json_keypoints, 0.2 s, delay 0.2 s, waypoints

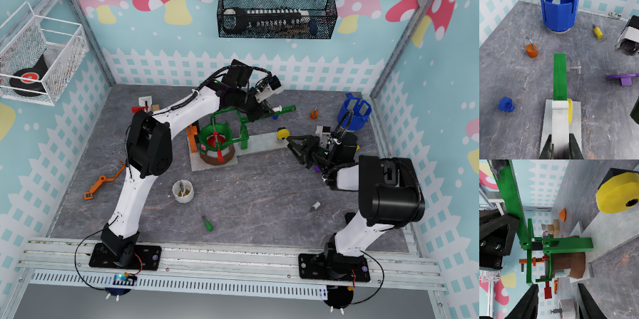R 360 -180 122, 59 78 -20, -5 -21 -98, 33. L 452 -110 170, 24 -76 -60, -95 -32 2, 12. Camera -198 -32 845, 56 2 -83, 5 -100 1
{"right": {"points": [289.2, -273.9, 146.7, 361.7, -174.7, 148.4, 358.8, -185.9, 96.4]}, "left": {"points": [423.3, -18.8, 241.8, 437.0, -115.3, 170.0, 467.4, -105.2, 169.3]}}

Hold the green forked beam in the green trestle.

{"right": {"points": [294.5, -257.0, 133.2, 367.6, -160.2, 152.8, 367.1, -163.6, 100.0]}, "left": {"points": [418.9, -17.6, 256.8, 434.8, -117.2, 191.2, 454.1, -111.9, 190.8]}}
